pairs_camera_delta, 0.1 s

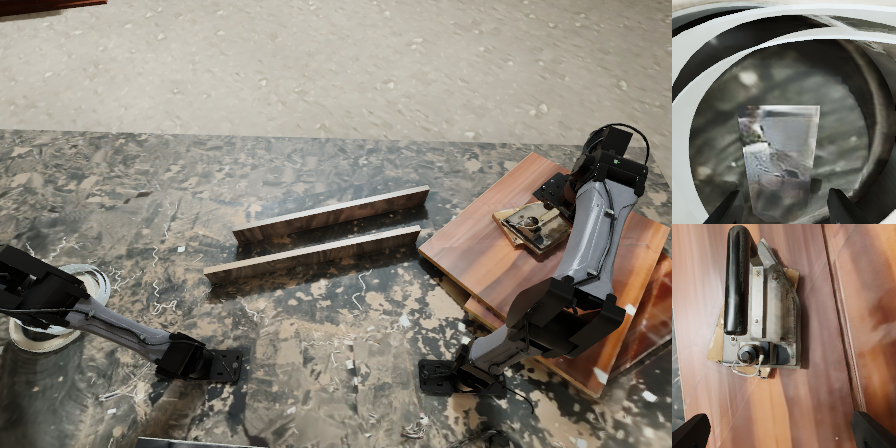R 505 -23 758, 39 25 89, 53 73 -44, 90. L -703 215 890, 5 53 85, 79 -54 29, 54. Camera 897, 0 -51 -86

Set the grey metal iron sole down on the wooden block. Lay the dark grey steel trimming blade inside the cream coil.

R: position x=+0 y=+0 z=+0 grip=+1 | L: position x=+4 y=-36 z=-58 rotation rx=+2.5 ry=-3.4 rz=+0.3 grip=+1
